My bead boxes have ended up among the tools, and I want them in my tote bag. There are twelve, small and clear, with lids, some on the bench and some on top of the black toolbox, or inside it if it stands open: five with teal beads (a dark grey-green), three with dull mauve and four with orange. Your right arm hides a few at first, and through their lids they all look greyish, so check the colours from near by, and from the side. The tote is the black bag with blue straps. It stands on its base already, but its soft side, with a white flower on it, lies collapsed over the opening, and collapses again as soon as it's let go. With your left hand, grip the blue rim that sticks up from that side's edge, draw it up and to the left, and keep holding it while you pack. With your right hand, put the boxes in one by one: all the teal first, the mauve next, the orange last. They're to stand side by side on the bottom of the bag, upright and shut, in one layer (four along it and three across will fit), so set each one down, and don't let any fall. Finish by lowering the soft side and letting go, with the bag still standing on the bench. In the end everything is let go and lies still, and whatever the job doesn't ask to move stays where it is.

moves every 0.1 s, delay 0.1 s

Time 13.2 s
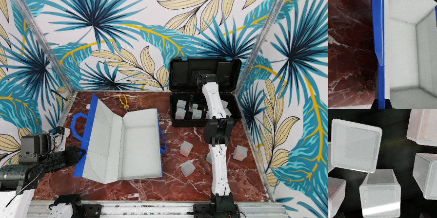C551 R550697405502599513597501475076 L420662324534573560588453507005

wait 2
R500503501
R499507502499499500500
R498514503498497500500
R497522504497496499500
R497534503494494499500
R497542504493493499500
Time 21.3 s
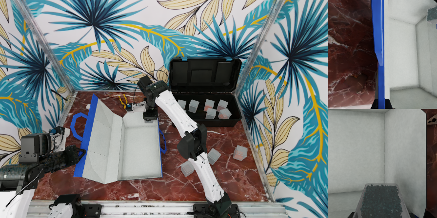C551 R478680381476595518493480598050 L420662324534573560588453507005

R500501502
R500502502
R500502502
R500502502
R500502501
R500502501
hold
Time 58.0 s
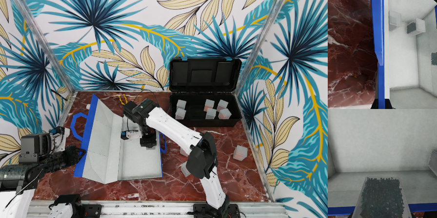C551 R483681344503600506493494600050 L420662323534573560588453507005

R501538506496500496490
R502540506497500497490
R501539505
R501537506500500500490
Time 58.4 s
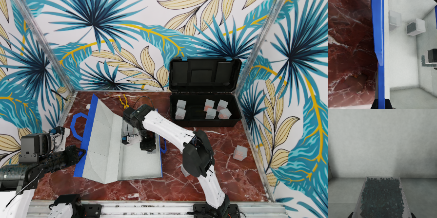C551 R484692343509600501492500600050 L420662323534573560588453507005

R500533506
R500529507
R500524506501501502490
R501520506
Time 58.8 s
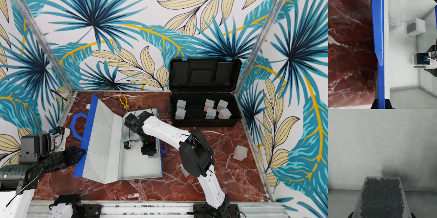C551 R484702342510599500491501600050 L420662323534573560588453507005

R502514506500501501490
R503512505
R504509504
R505508502
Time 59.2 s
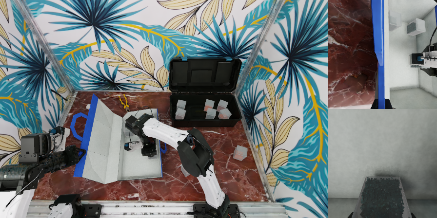C551 R484706343510600501491500600050 L420662323534573560588453507005

R505506502499500499508
R504505502
R504504503
R504503503
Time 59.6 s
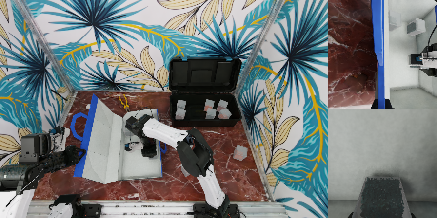C551 R484707343510599500491501600050 L420662323534573560588453507005

R503502502
R502502501500501500514
R501502500500500500511
R501501500500500500506
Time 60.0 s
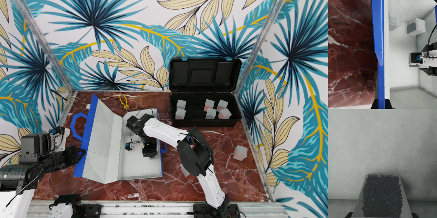C551 R485707344510599500492501600059 L420662323534573560588453507005

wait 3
R500490500
R500481500
R502460496501505503500
R505442493503510506500
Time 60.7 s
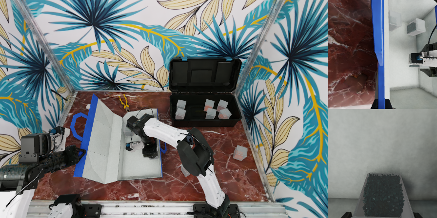C551 R485706344511599500492501600061 L420662323534573560588453507005

R510431488505517510500
R514423485506522513500
R517430492506525516500
R519443499505526516500
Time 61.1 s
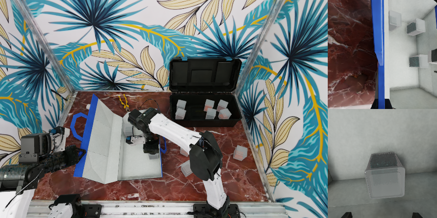C551 R488690342503600505505495600061 L420662323534573560588453507005

R521465514503524515525
R522481524502522514525
R519491526501518512513
R514493531503516513500
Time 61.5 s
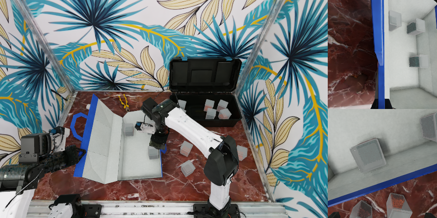C551 R497680347494599509529493595086 L420662323534573560588453507005

R510492534505514515500
R510491537506514516500
R511490540507516517500
R509489541508517518500
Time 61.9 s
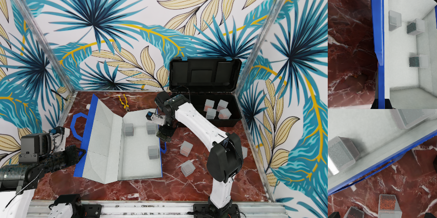C551 R505682358488599512545495589086 L420662323534573560588453507005

R503489533508514516500
R502490533508516516500
R503490536509518517500
R504490539509522518500
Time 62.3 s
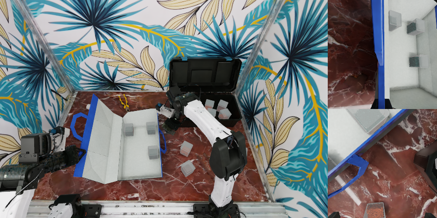C551 R510684368481596519560496580086 L420662323534573560588453507005

R506490541509524518500
R504490541510525518500
R503491541510525518500
R504494542509525517500
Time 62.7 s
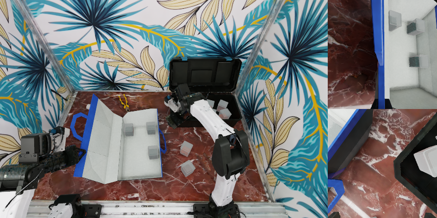C551 R515685378476593529577500564086 L420662323534573560588453507005

R505494544510526517500
R506497546510526517500
R507503546509526516500
R508504547508525515500
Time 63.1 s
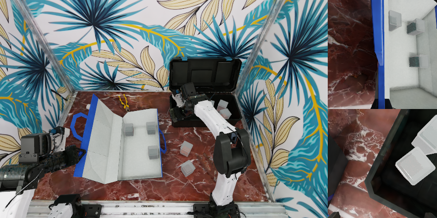C551 R519687388475587541590506543086 L420662323534573560588453507005

R508503544509523514500
R507500539509520512500
R505497534508517510500
R504496531508514508500
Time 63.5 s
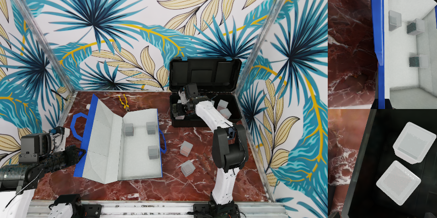C551 R523691397476584548596514525086 L420662323534573560588453507005

R503496527507512507500
R503494525507511506500
R503492524508509505500
R502491523507508504500
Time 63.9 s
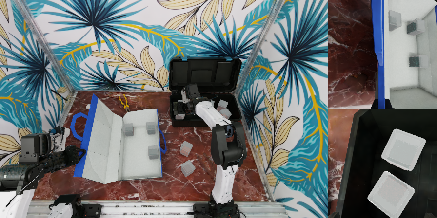C551 R524694402478582552597518514086 L420662323534573560588453507005

R502491522507508504500
R502491522507508504500
R502488522508507504500
R501486520508505503500
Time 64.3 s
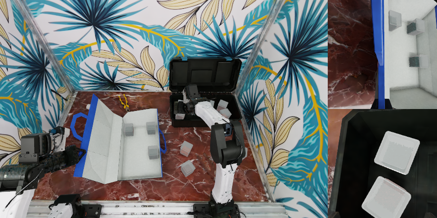C551 R526696404479582553598519508086 L420662323534573560588453507005

R499485518508504503500
R498485516507503503500
R498485516507502503500
R498485515507502502500
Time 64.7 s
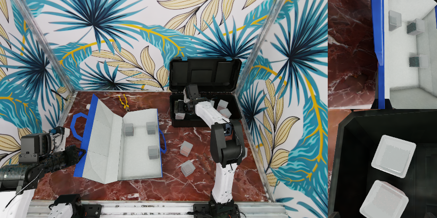C551 R526696405480581555598520506086 L420662323534573560588453507005

R498486514506502502500
R499489510505501501500
R499495505
hold
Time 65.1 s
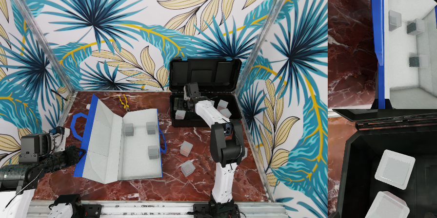C551 R526692409479578560598521506086 L420662323534573560588453507005

hold
R500502498
R500502498
R500502498
R500502498
R500502498
R500502498
R500502498
R500502498
R500502498
R500502498
R500502498
R500502498
R500502498
R500502498
R500502498
R500502498
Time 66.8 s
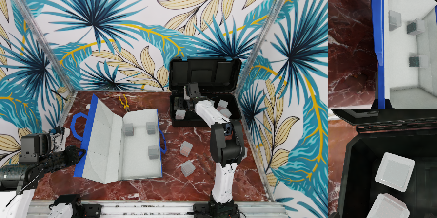C551 R526692409480577560598521506086 L420662323534573560588453507005

hold
hold
hold
hold
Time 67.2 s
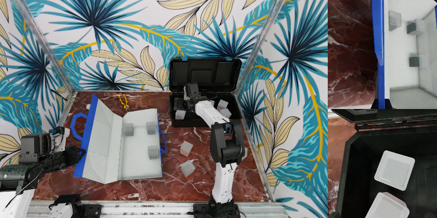C551 R526693409480577560598521506086 L420662323534573560588453507005

R501500504500503501500
R503501508501505502500
R507504516501510503500
R509507524502513504500
R509504527503513504500
R509497527505512504500
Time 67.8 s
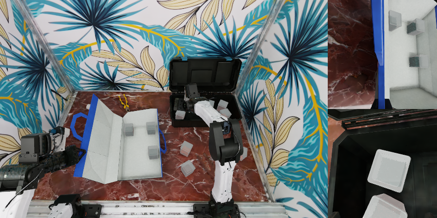C551 R527697410483579559598522498086 L420662323534573560588453507005

R505491525507509504500
R502489524509506503500
R499497524508504503500
R497505524507503502500
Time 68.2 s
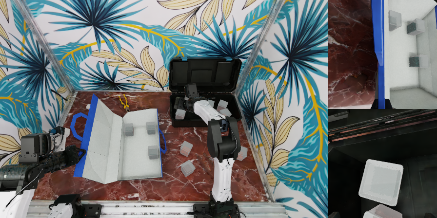C551 R528699414486578561597524492086 L420662323534573560588453507005

R496512524505502502500
R494513524505502502500
R494509523505502502500
R494505522506501502500
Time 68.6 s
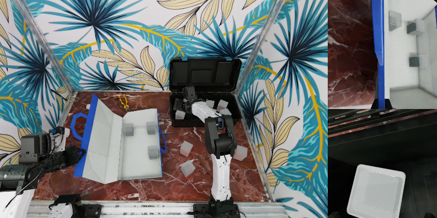C551 R528707417487579560597524490086 L420662323534573560588453507005

R496499521506501501500
R496497519506501501500
R497494517506501501492
R497493515506501501492
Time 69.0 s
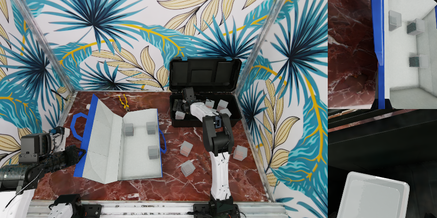C551 R527711419487579560597524490086 L420662323534573560588453507005

R497492513505501501493
R497491513505501501500
R497491512505501502500
R497491512505501502500
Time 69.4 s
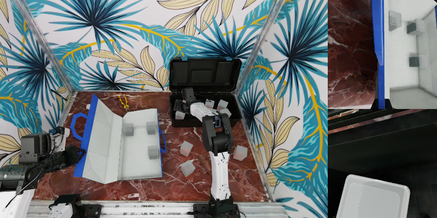C551 R527711420487578561597524490076 L420662323534573560588453507005

R497491512505501502500
R497492510504501501500
R498494507503500501464
R498497503501500500464
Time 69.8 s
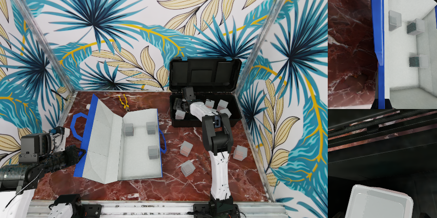C551 R527709423487576563596525490067 L420662323534573560588453507005

R499500500500500500482
R499503498499500500487
R499503498499500500487
R499503498499500500487
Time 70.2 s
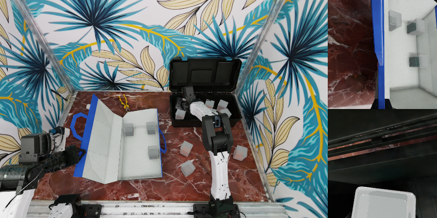C551 R527708423487575565596525490054 L420662323534573560588453507005

R499493497
R500483496
R498463489499494500490
R496443483500487500490
R496445485501488500490
R497447491504491501490
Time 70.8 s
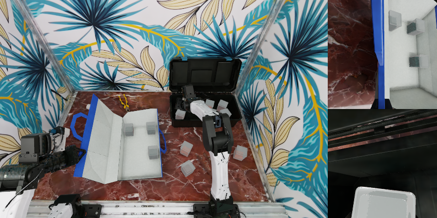C551 R526706420485579560597524492054 L420662323534573560588453507005

R498457497506494501490
R499469497505496501490
R500473497504496501490
R501473498504497501490
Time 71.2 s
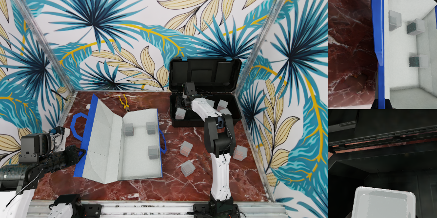C551 R525701419483578560597524497053 L420662323534573560588453507005

R500474499504497501490
R501479501504499501490
R501488502
R502497502
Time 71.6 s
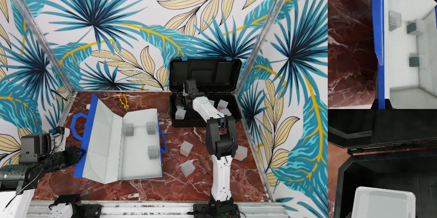C551 R525694419480576562597525500053 L420662323534573560588453507005

R502502502
R501502502
R500502501
R500502501
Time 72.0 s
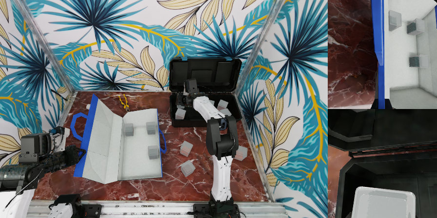C551 R525694419480576562597525500053 L420662323534573560588453507005

R500503501
R500503501
R500503500
R500504500
R500504500
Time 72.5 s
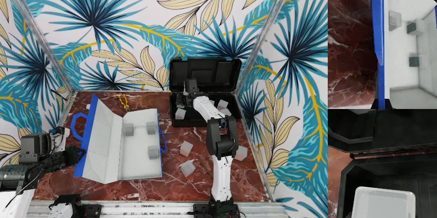C551 R525693419480575563597525500053 L420662323534573560588453507005

R500504500
R500504500
R500504500
R500504500
R500504500
R500504500
R496489491499491500490
R491473481500483500490
R486461471500476500490
R482449465501472500490
R477442460503469501490
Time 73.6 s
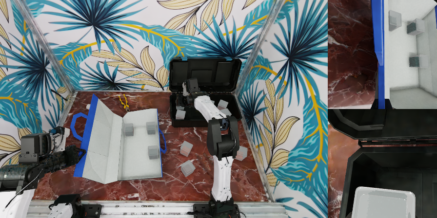C551 R524693416475578558596525509053 L420662323534573560588453507005

R473444457504468502490
R471456453502468502490
R469467451500468501490
R475476460500475501490
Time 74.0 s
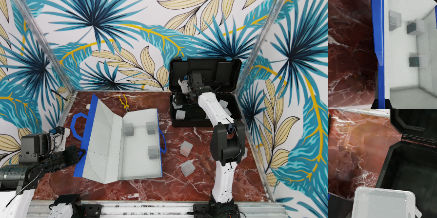C551 R518679406458576549589525537053 L420662323534573560588453507005

R471478458500475501490
R468477455501474502490
R471477459502477502490
R470476457502476503490
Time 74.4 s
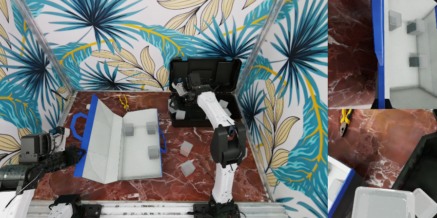C551 R512676397449578538580526554053 L420662323534573560588453507005

R469479454501475503490
R472483457500477503490
R469485454500476503490
R468486452500476503490
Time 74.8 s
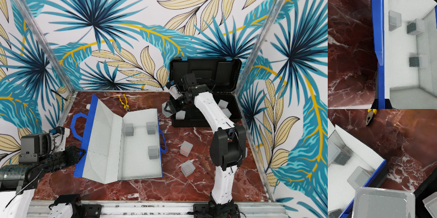C551 R504674388443577528568526569053 L420662323534573560588453507005

R471486453501477503490
R470487450500476503490
R470490448499476503490
R473494450498478503490
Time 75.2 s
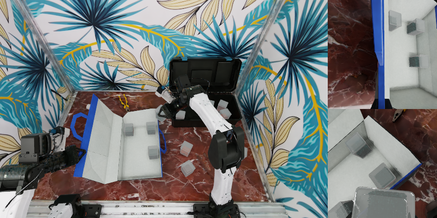C551 R496672379438577517553524582053 L420662323534573560588453507005

R472496448497478503490
R473496446497478503490
R473495445497478503490
R473495443497478503490
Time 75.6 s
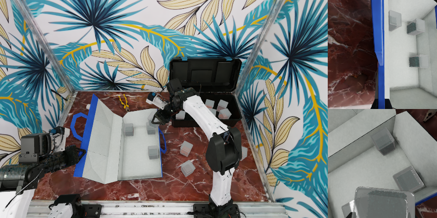C551 R487673369436577505536524590053 L420662323534573560588453507005

R474495442497479503490
R475496441496479502490
R482495451496484502490
R484495451496485502490
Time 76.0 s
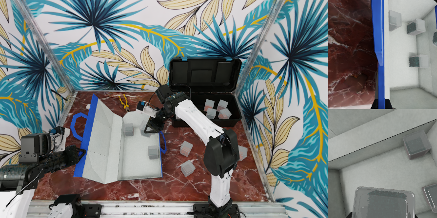C551 R478674356436577494519524595053 L420662323534573560588453507005

R484496450496485502490
R481497444496484502490
R484496451496486503490
R485499452496486503490
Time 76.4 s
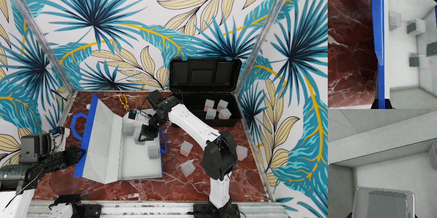C551 R471675346438577485507524597053 L420662323534573560588453507005

R485500454497485503490
R482502451497484503490
R484500455497485503490
R487504462497486503490
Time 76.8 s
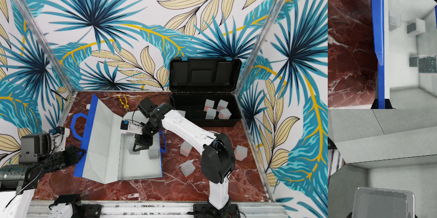C551 R465677335441577477495525597053 L420662323534573560588453507005

R492508470497488503490
R493511473496489502490
R494513474495489502490
R494512475495490501490
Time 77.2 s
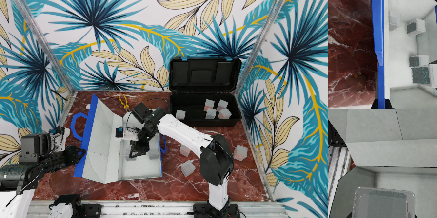C551 R462679329442577473486523596053 L420662323534573560588453507005

R496513477494491501490
R497514478494492500490
R497513478494492500490
R497513478494492500490
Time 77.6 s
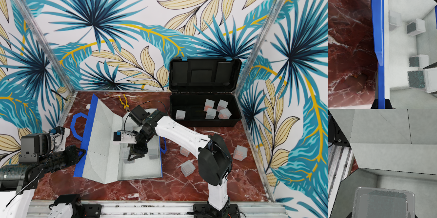C551 R460681327443577471481522596053 L420662323534573560588453507005

R497513478493492500490
R499512479493493499490
R500509482493494499490
R501507483493495499490
